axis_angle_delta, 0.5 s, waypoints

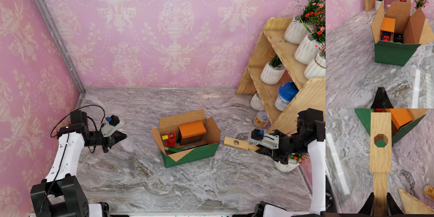R 209 -288 238, 31 42 -85, 93 -32 18, 17. L 291 231 194, 34 -80 -49, -91 -42 5, 0. Camera -117 69 891, 62 0 -78, 0 -100 0

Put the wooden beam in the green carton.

right position: 3.1 4.9 1.2; rotation: -0.33 -0.28 0.90 7.1; gripper: 0.3
left position: -0.3 -0.6 0.9; rotation: -0.63 -0.67 -0.40 6.3
